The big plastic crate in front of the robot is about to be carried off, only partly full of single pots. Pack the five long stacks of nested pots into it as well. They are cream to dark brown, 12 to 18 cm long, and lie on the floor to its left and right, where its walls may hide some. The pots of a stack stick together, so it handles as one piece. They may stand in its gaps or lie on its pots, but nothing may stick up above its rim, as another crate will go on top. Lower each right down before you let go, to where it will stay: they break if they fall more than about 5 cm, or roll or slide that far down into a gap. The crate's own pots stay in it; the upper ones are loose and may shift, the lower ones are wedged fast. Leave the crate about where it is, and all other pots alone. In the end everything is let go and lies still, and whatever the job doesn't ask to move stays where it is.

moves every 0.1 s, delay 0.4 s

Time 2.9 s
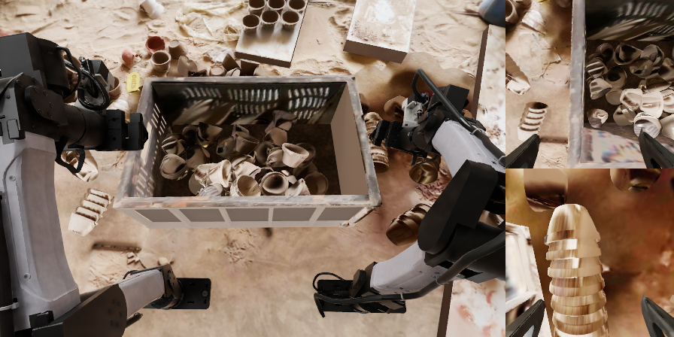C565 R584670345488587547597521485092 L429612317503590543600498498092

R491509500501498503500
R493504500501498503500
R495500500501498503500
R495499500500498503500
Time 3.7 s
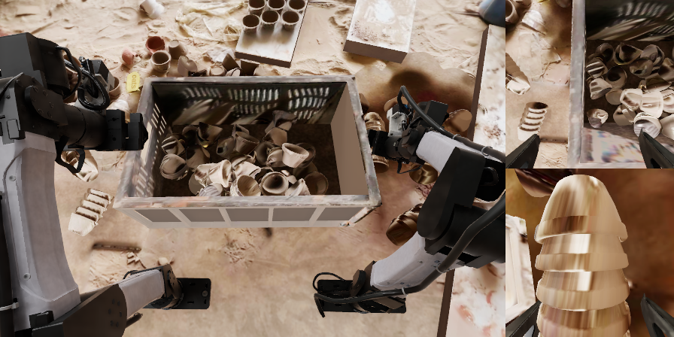C565 R580680345484587547596524489092 L429612317503590543600498498092

hold
hold
hold
hold
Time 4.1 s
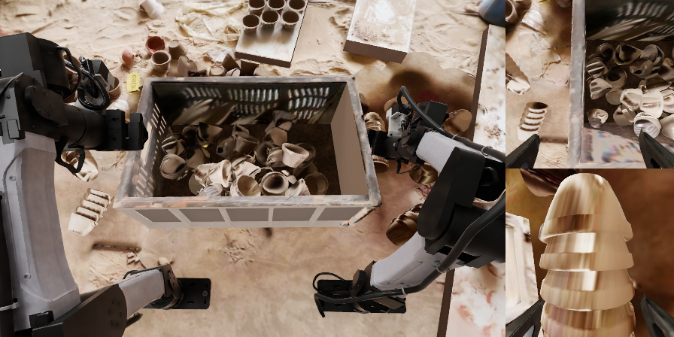C565 R579680345482586548596526489092 L429612317503590543600498498092

hold
R501500500500500500460
R501500500499500500460
R501500500500500499460
R504500500499501498460
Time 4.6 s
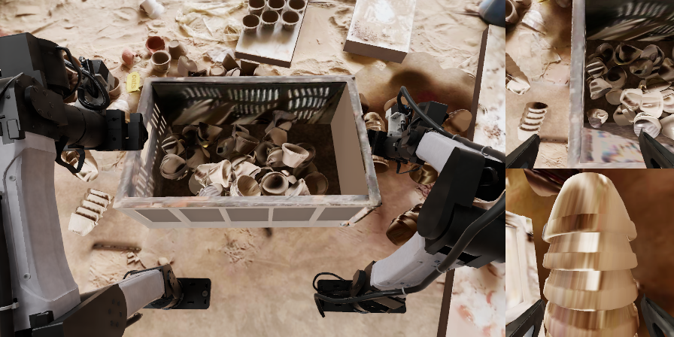C565 R579680345481586548596527490092 L429612317503590543600498498092

R504500499499500498460
R503500500499500498460
R505476505503500497490 L491504496500501500500
R507451510506500496490 L481508491500502500500
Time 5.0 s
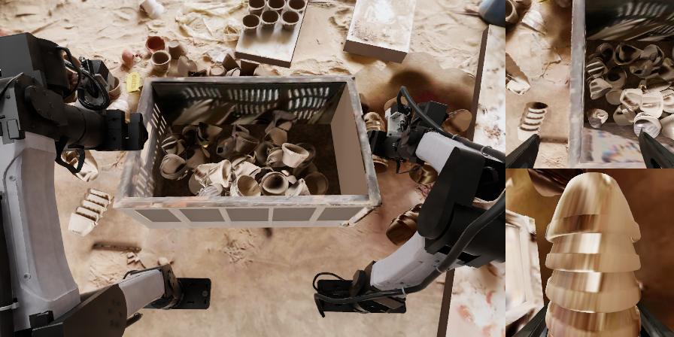C565 R578679345479585548595529490070 L429612317503590543600498498092

R507428511508500496490 L467517487499506500500
R506408514512500495490 L461521485499510501500
R505391520514493494490 L456529483498516501500
R503384520513486493490 L453536483497520501500
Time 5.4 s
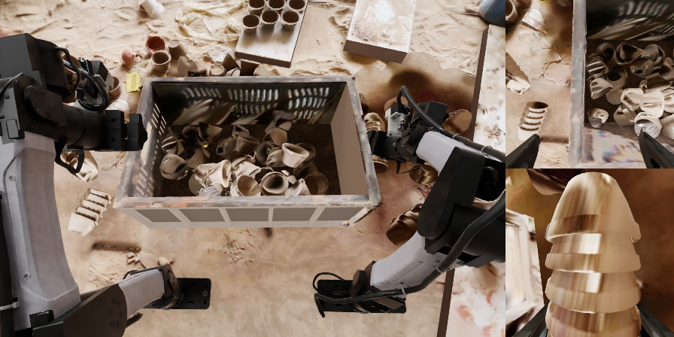C565 R578679344479587546595528489070 L428613317503591542600498498092

R495391519510478492490 L452545484497523501500
R489400518509473491490 L453550486496525502500
R471413517508468489490 L457553485497525502500
R456424515506465488490 L459554486497524502500
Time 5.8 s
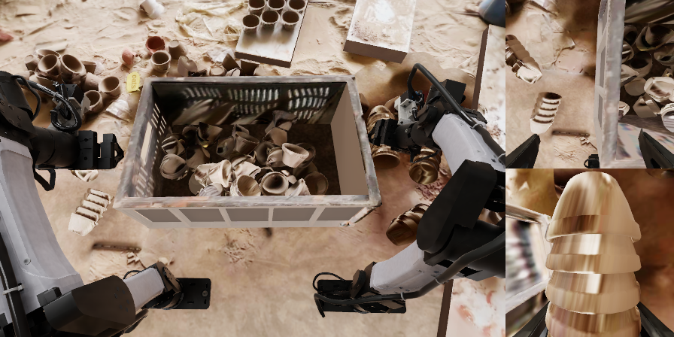C565 R579662341480590538596526488070 L412622310504593537600497497092

R438439513509462487490 L465553486498521502500
R429451515513461487490 L469550488499518501500
R423471510512461487490 L476540489500513501500
R421485507510461487490 L479533491501509500500
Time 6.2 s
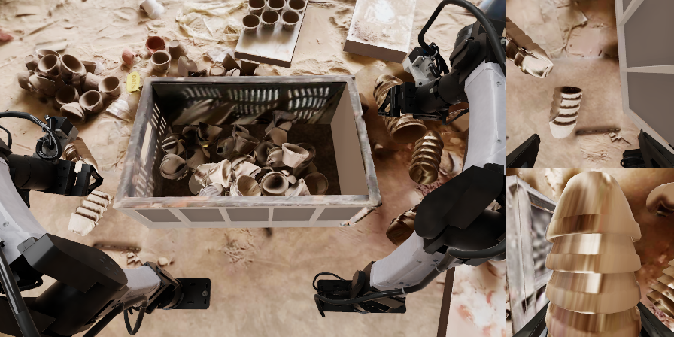C565 R574634343478593529597520511070 L395639305509595530598497481092

R422497505508463487490 L489519494501506500500
R423501504508464487490 L496510497501504499500
R424502504508466488490 L500504500502503499500
R424501504509467489490 L499502500
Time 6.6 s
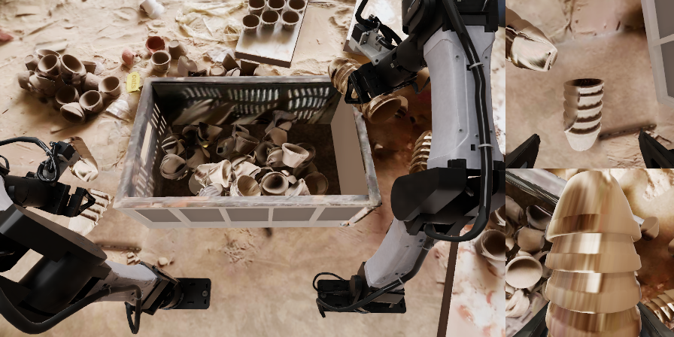C565 R550623348480595524586506551070 L384655301511596526595498468092

R426504506511470491490 L499502500
R427508508513472493490 L499502500
R441517510511478495490 L500502501
R454524511508484497490 L501502501
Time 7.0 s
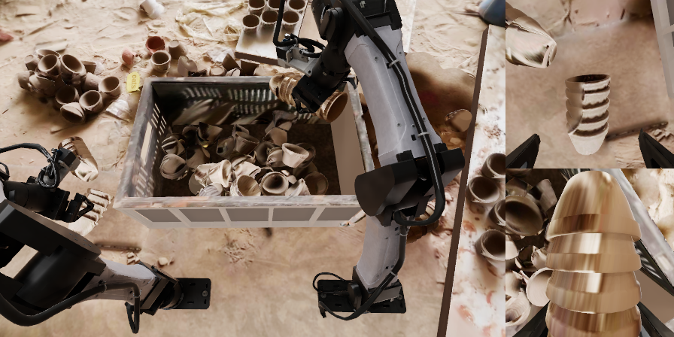C565 R522629349485597518559494581070 L382658300512596525593498464092

R473524510504492498490
R485525508502496499490
R492512506
R495499503503499501490
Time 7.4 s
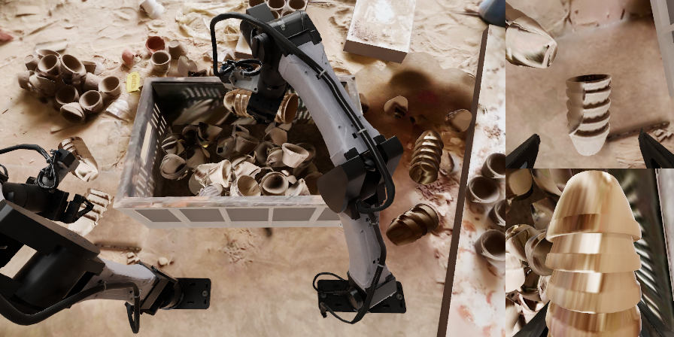C565 R498638351488597520531484594070 L382658300512596526593498463092

R495489501503498502490
R495487501503498503490
R494487501503498503490
R494486501503498503490
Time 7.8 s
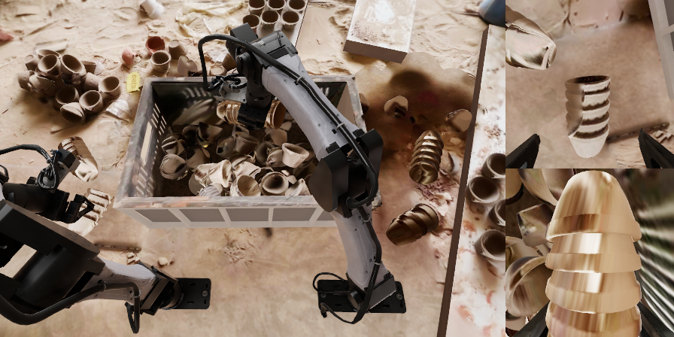C565 R494648354491598519527484595070 L382658300513595527593498463092

R494486501503499503490
R495488501503499503490
R496492500502499503490
R498494500
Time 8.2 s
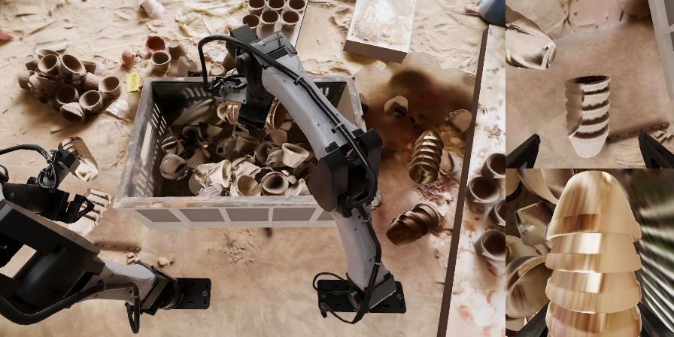C565 R494648354491598520527483595070 L382658300513595527593498463092

R498494500
R499494499
R500494500
R500495500
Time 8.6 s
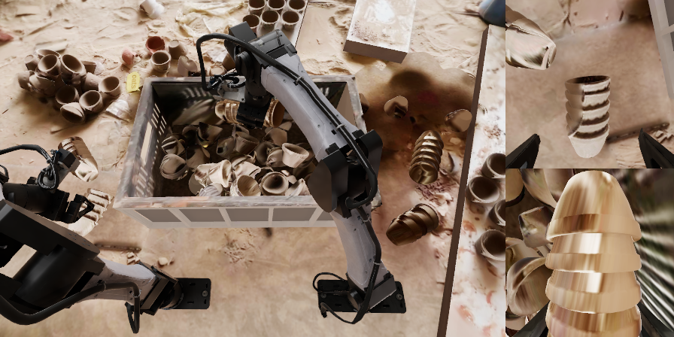C565 R493647354490597521526482595070 L382658300513595527593498463092

R501495500
R501495499
R502495499
R502497499
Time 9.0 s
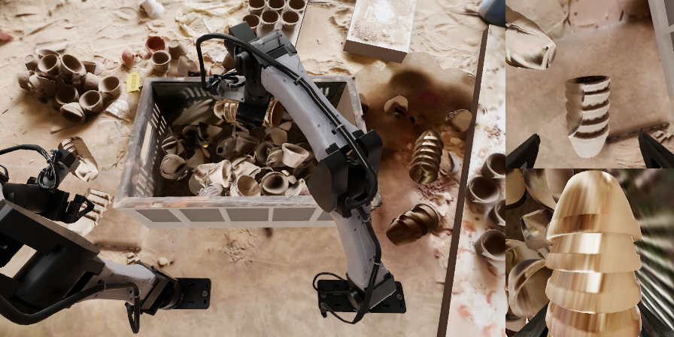C565 R492647354489597521526482595070 L382658300513595527593498463092

hold
R502502499
R502502499
hold
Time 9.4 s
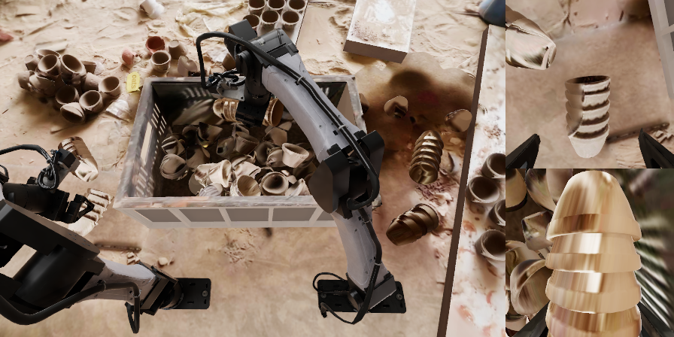C565 R492645354488597522526481595070 L382658300513595527593498463092

hold
hold
R500507500 L499514500
R500515500500501499490 L497528500500499500500
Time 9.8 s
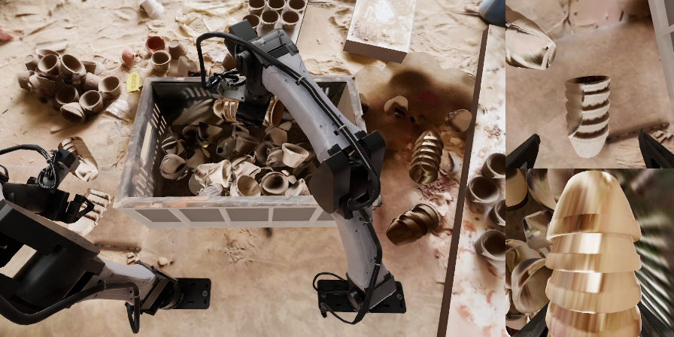C565 R492645354488597522526482595070 L382658300513595527593498463092

R500519499 L500538498
R501520497 L501541497
R501516498500501498490 L502535498
R500511498 L502529498
R499507499 L502521498
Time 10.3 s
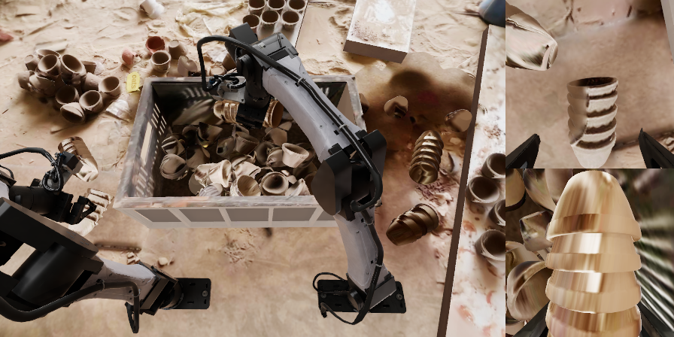C565 R492648354488597522526481595070 L381664301512595528593499463092

R500509499 L502517499
R500509499 L501510499
R500509499499501497490 L501504499
R500508499499501497490
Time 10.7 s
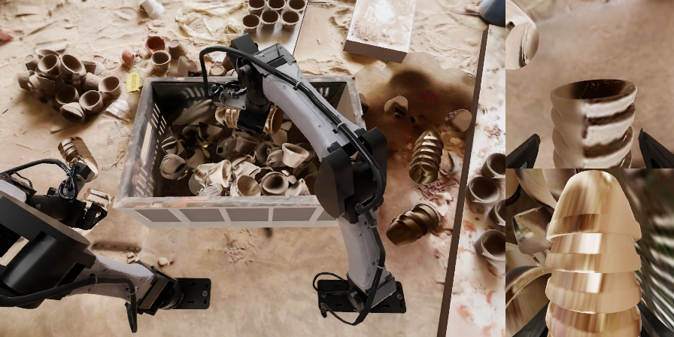C565 R492652354488597522526481595070 L381676300512595527593498464092

R500508499499501497490
R500508499499501497490
R500508499499501497490
R499508499499501497490
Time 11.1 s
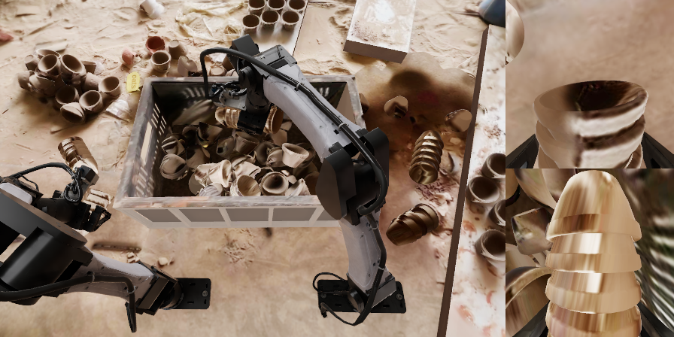C565 R492653354488597523526481595070 L382680300513595527593498464092

R499508499
R499508499
R500508499
R500508500
R500508500
R499508500
R499507500
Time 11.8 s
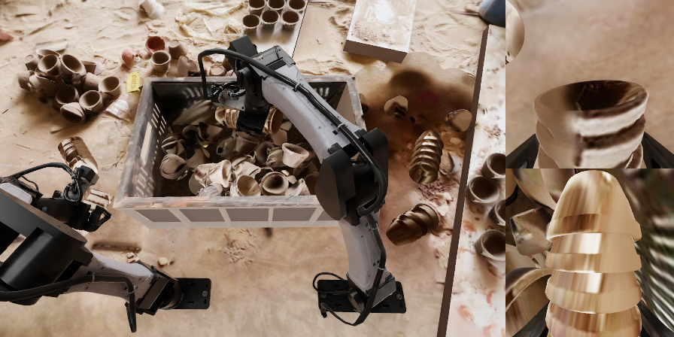C565 R492652354489596524526480594070 L382680300513595527593498464092

R500507500
R500507500
R500507500
R500507499
R500507499
R500507499
